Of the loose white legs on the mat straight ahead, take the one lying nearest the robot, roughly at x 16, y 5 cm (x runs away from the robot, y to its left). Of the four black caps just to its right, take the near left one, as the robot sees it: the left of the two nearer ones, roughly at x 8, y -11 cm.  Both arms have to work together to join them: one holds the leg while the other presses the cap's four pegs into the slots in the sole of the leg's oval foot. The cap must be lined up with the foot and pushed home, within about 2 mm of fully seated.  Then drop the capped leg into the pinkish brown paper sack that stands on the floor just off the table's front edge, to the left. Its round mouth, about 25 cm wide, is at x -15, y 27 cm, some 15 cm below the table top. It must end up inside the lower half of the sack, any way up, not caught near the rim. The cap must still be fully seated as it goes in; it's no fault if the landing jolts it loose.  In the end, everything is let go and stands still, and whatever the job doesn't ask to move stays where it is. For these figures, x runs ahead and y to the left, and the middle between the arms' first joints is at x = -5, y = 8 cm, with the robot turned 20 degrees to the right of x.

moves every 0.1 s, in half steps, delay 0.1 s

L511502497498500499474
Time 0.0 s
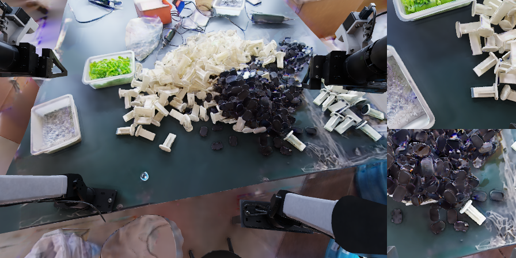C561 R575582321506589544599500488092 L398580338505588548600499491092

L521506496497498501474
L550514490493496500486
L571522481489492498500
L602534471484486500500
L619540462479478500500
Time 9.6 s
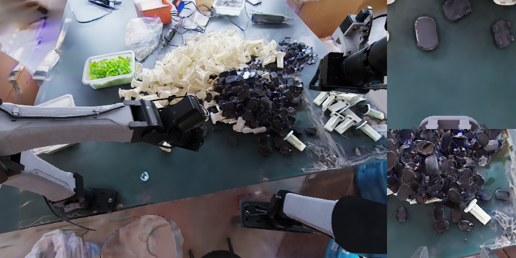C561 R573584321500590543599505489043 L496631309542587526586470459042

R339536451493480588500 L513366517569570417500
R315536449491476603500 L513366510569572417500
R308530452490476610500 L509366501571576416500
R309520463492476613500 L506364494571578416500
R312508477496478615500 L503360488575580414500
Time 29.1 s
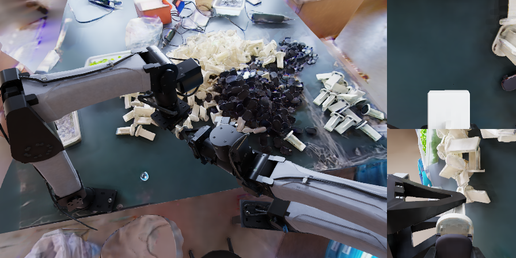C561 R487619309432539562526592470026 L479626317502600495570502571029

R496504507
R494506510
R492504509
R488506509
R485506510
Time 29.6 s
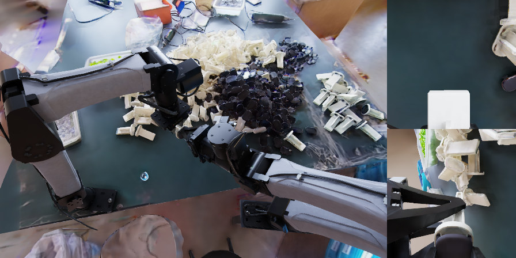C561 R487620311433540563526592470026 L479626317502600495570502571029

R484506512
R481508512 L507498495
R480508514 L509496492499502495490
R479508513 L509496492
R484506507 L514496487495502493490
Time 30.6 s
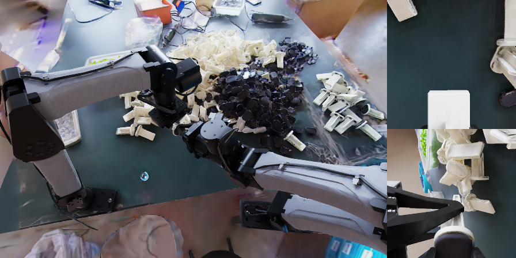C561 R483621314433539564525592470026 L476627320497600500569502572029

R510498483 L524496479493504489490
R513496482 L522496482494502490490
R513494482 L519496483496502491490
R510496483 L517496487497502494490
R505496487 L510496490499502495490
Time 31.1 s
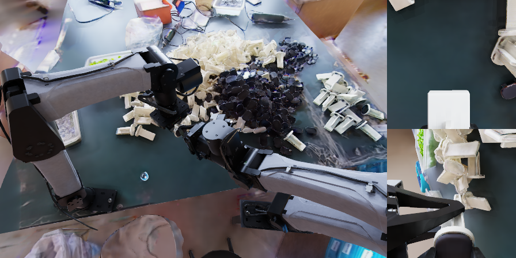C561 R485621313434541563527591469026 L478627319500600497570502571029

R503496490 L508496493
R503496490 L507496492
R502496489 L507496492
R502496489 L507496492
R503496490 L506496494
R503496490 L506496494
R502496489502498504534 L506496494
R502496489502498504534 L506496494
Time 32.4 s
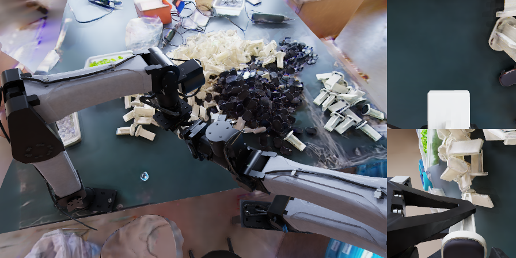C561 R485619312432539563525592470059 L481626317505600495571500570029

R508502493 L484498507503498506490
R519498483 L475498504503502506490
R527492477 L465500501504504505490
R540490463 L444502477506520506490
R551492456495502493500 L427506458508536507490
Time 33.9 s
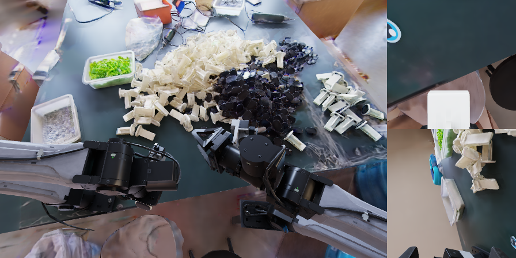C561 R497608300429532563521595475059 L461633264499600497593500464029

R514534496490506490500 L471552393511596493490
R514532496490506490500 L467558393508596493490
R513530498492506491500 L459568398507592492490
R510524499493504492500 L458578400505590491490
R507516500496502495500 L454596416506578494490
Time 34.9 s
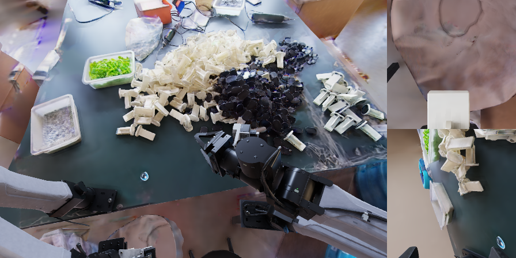C561 R499613299433539563526592470059 L438662226496600502514503401029

L511560488496508491490
L513546494498504492490
L513530498500504493490
L508522502
L504518509
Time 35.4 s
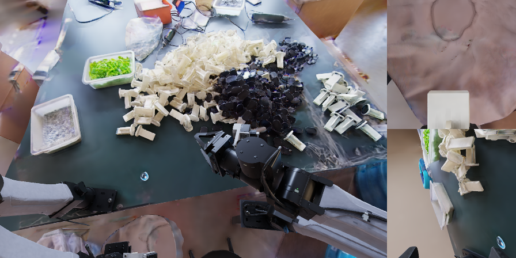C561 R499613299433539563526592470059 L439669223499600499510499401029

L502518513505502499490
L500518516507502500490
L500518516507502500490
L500514516507502500490
L503508511
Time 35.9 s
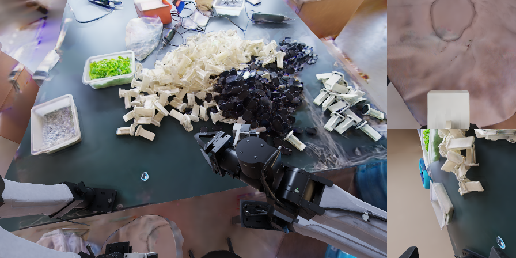C561 R499613299433539563526592470059 L439671223498600499509500400029

L506502506
L505502503
L502500504
hold
hold
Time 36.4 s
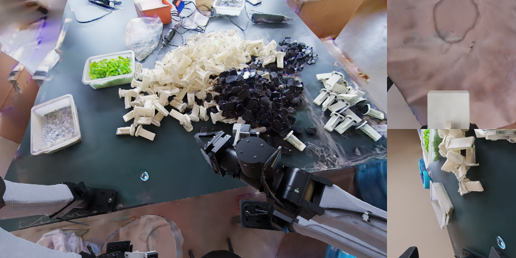C561 R499613299433539563526592470059 L439672224499600501509501400029

hold
hold
L500500500500500500531
L500500500500500500531
L500500500500500500526
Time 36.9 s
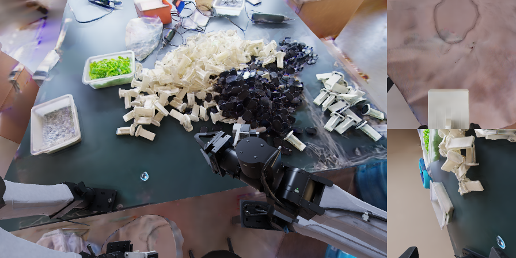C561 R499613299432539563526592470059 L439672224500600501509501400046

hold
hold
hold
hold
hold
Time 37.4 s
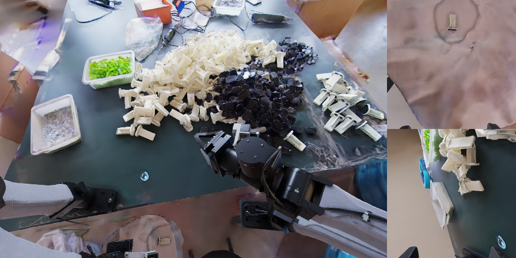C561 R499612299432539563526592470059 L439672224500600501509501400059

L500488500
L500478500
L500446500
L500414500
L502392497
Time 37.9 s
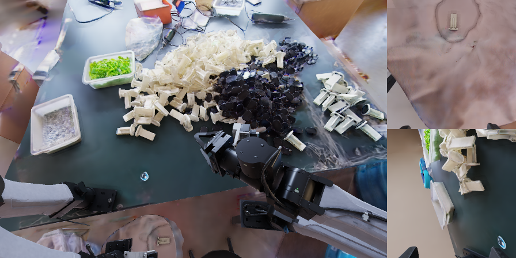C561 R499612299432539563525592471059 L439669224499600501509502400059

L500392500
L491418511504500505500
L486442517508500507500
L486464517508500507500
L490474510
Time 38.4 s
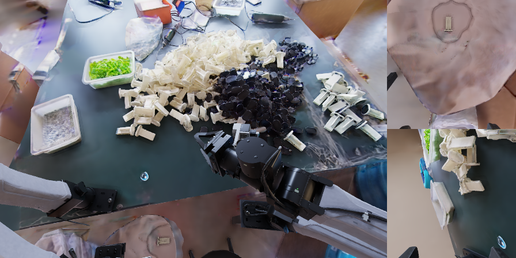C561 R499612299432539563526592471059 L440655223501600500509500400059

L495476504
L498478499
L501478498
L502478497
L502480497
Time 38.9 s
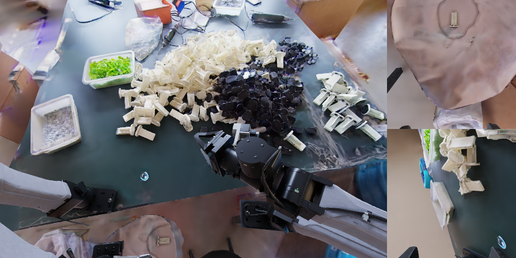C561 R499612299432539563526592471059 L439653224499600502509502400059

L501488498
L499496502
hold
hold
hold
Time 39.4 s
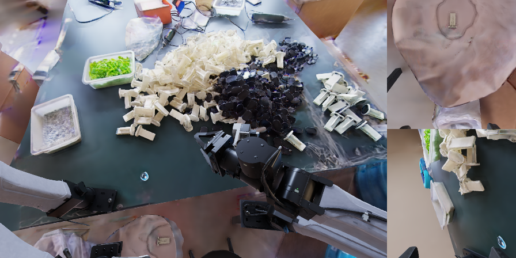C561 R499612299432539563526592471059 L439652224499600502509502400059

hold
hold
hold
hold
hold
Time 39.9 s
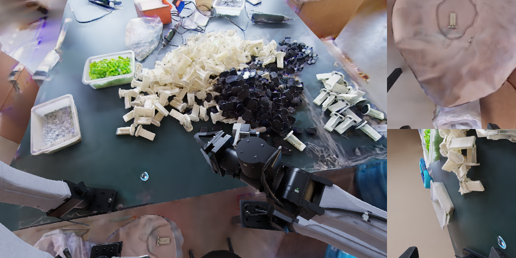C561 R499612299432539563526592471059 L439652224499600502509502400059

hold
hold
hold
hold
hold
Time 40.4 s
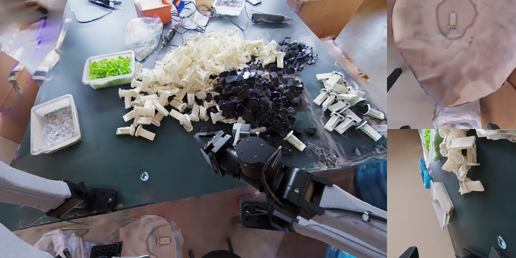C561 R499612299432539563526592471059 L439652224499600502509502400059

hold
hold
hold
hold
hold
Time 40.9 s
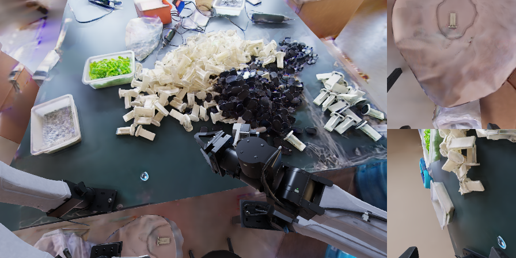C561 R499612299432539563526592471059 L439652224499600502509502400059

done
